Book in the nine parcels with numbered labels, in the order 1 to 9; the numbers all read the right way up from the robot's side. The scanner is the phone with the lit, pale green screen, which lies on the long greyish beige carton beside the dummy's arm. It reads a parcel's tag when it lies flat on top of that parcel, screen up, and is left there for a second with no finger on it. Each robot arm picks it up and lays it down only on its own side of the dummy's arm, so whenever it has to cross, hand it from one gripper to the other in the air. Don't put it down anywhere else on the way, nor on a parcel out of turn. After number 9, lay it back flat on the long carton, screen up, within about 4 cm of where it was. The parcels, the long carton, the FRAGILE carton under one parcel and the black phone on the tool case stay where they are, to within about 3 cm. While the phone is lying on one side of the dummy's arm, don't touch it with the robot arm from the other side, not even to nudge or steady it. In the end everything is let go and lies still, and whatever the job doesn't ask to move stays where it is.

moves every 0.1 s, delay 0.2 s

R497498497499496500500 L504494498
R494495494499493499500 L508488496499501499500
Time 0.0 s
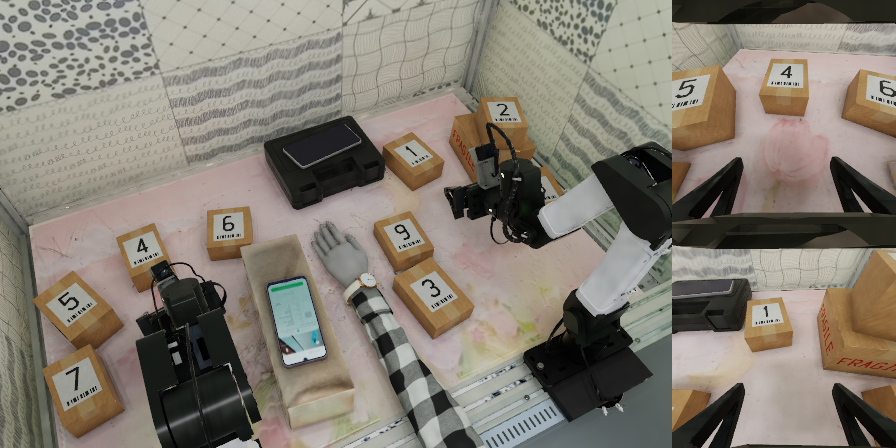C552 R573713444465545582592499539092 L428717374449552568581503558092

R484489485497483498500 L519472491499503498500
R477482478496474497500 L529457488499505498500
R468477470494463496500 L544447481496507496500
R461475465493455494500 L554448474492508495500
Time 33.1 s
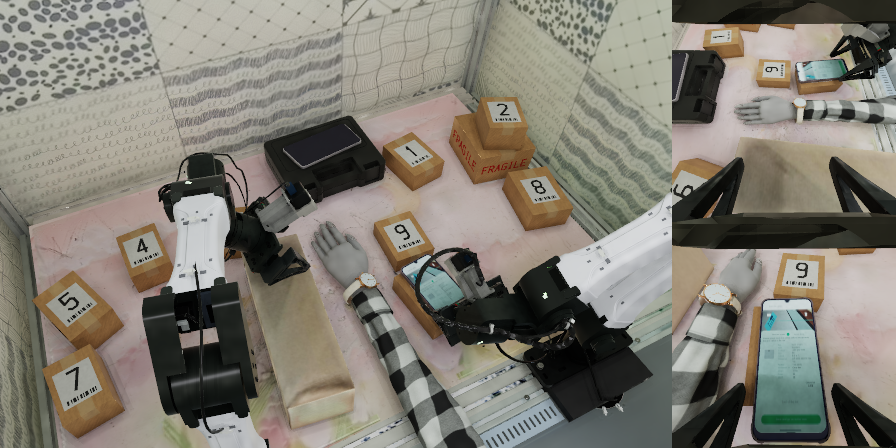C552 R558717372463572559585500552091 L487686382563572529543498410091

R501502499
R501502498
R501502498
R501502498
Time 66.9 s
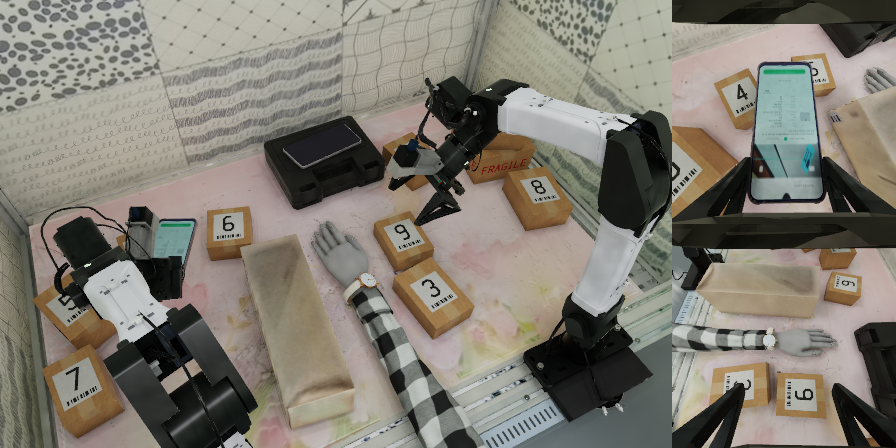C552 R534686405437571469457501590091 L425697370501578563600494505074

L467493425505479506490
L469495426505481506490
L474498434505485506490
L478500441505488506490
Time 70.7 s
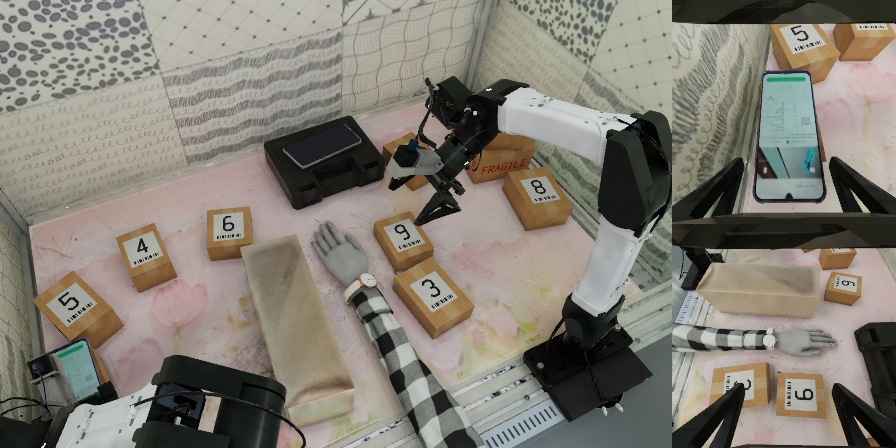C552 R534686405437571469457501590091 L402712323465572560587500550091

L504504497498499497500
L502503497
L501502498
L499501498
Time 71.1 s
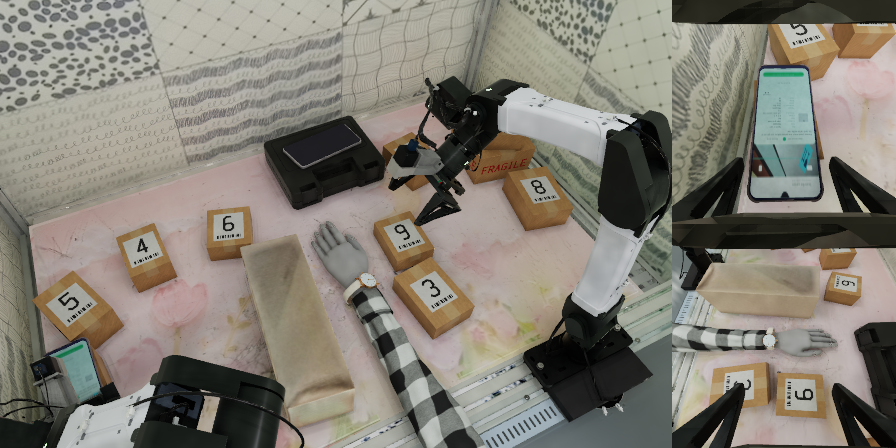C552 R534686405437571469457501590091 L404713323467574559586498550091

hold
hold
L498499500
L498498500
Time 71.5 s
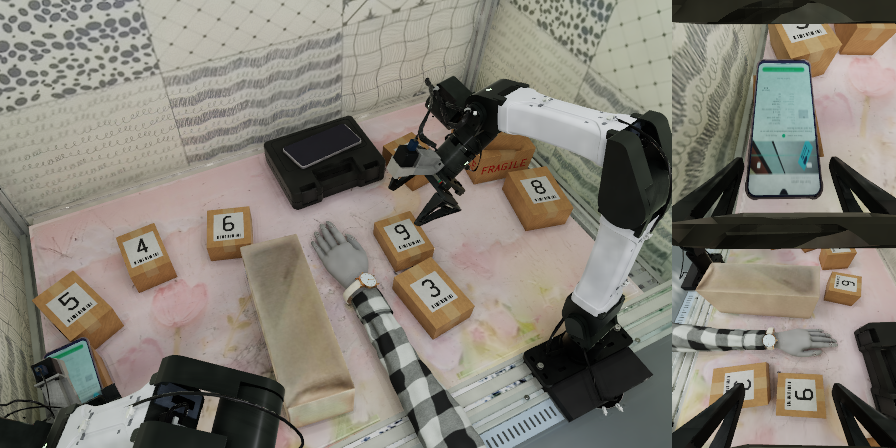C552 R534686405437571469457501590091 L404714322467575558586498551091

L498498500
L498498501
L498498501
L498498501
L498498500
L498498500
L498498500
L498498501
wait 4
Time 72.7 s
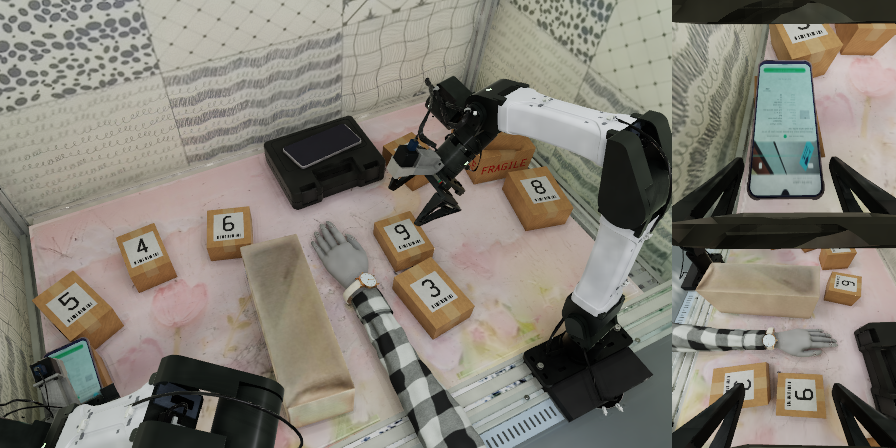C552 R534686405437571469457501590091 L403713322467575558586498551091

L500500500501500501460
L500500500501500501460
L500500500501500501460
L501500501501500500460
L501500501501500500460
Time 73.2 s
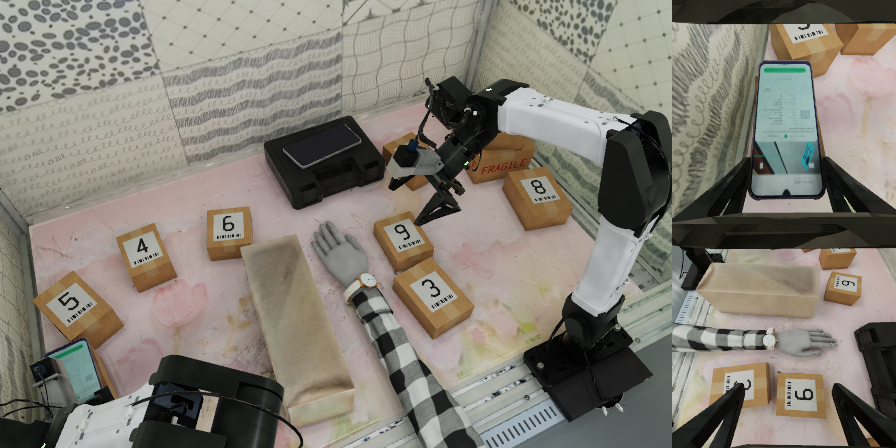C552 R534686405437571469457501590091 L403713322467575558586499551074

L501492501
L501484500
L504467503501502500490
L508449506501504501490
L520442516501510503490
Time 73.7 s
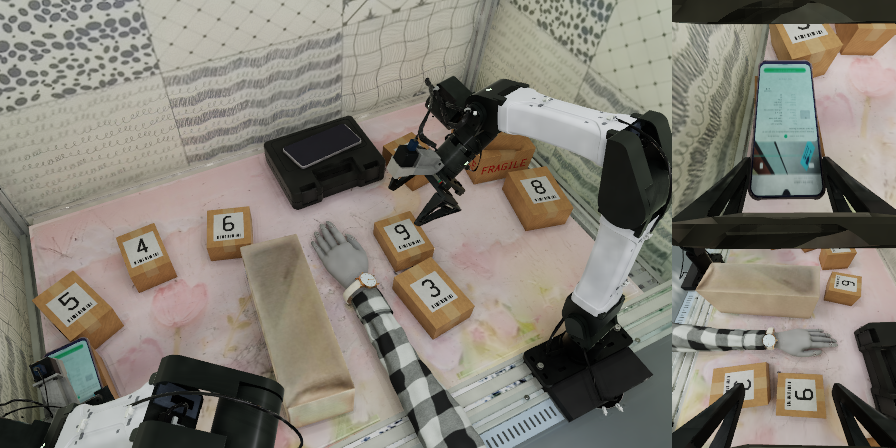C552 R534686405437571469457501590091 L404712322469575558586497551074

L532445525501517503490
L553460536501525500490
L566472542501530498490
L573477545501534498490
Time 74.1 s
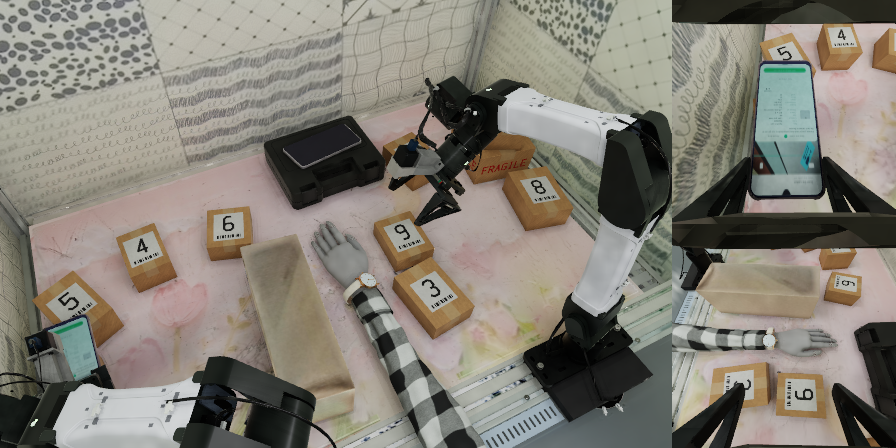C552 R534686405437571469457501590091 L410697328473575561591501540074

L574476546502535499490
L571475546504535500490
L569476545504534500490
L568478545505533500490
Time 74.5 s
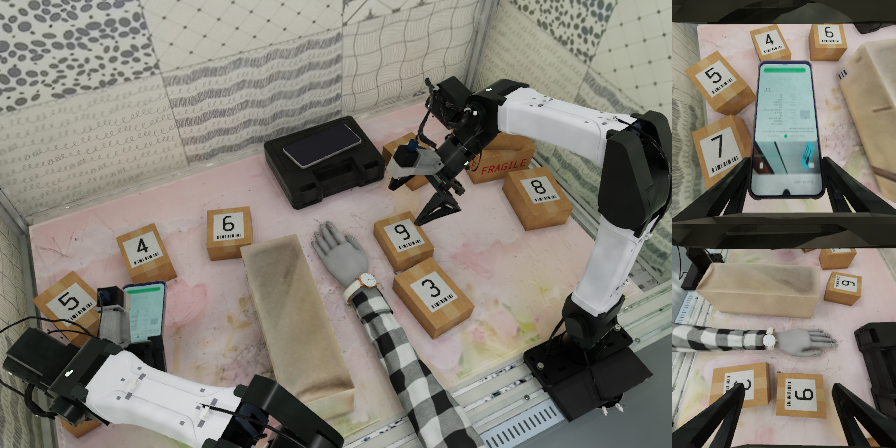C552 R534686405437571469457501590091 L432694343498577564600498505074

L567478544505533500490
L565480544504531499490
L563483545503530499490
L562487545503529499490
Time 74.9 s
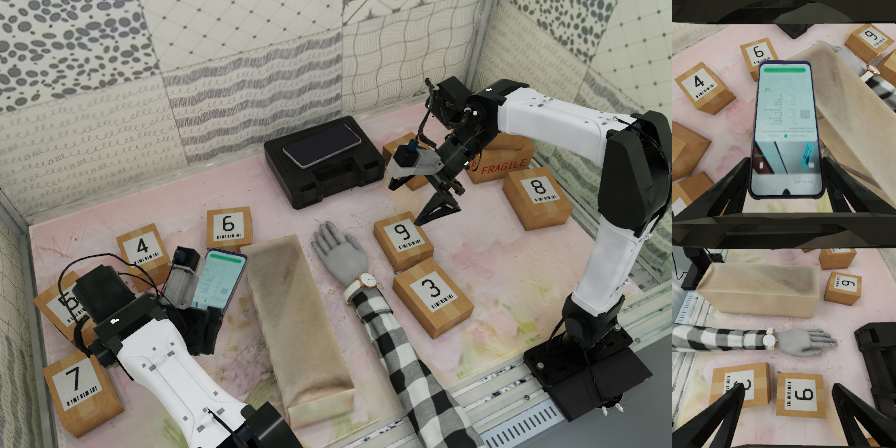C552 R534686405437571469457501590091 L455690357523576561594498466074

L560489546503529499490
L558490547504529500490
L558490549505529500490
L555492545506528500490
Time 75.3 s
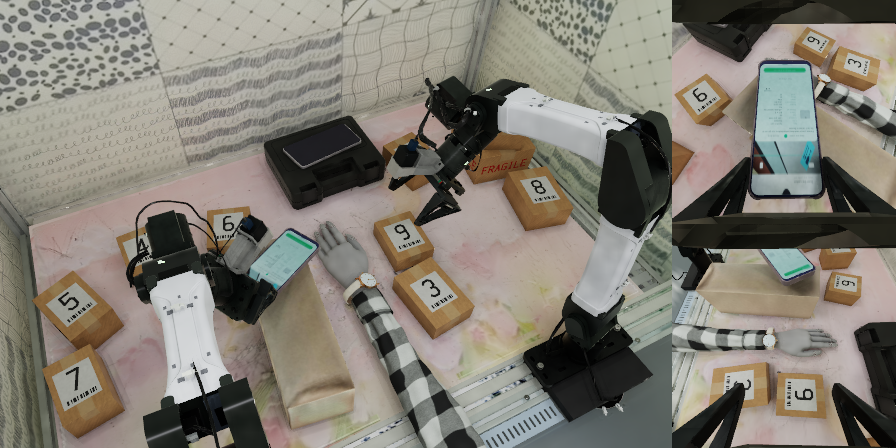C552 R534686405437571469457501590091 L476691370544577546577494436074

L552493541507527499490
L542493532507523499490
L537492526506520498490
L528490517505516497490
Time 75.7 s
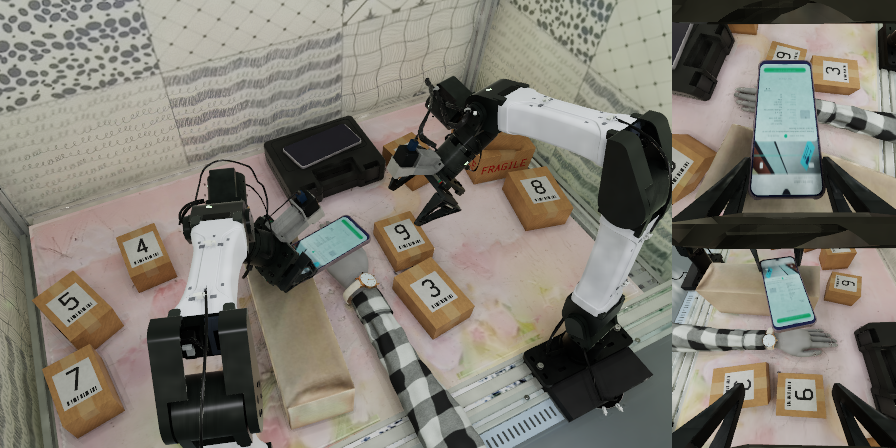C552 R534686405437571469457501590091 L492693384554578533557496418074

L523488511504512496490
L516489504503509495490
L512489500502506495490
L510489498502505495490
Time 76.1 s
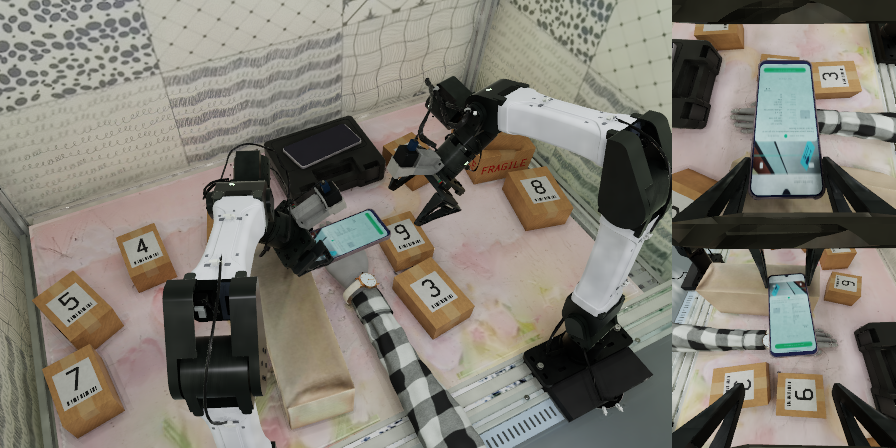C552 R534686405437571469457501590091 L497694389556577529548499412074

L509488499502504495490
L509488499502504495490
L509488499502504495490
L508489499501503496490
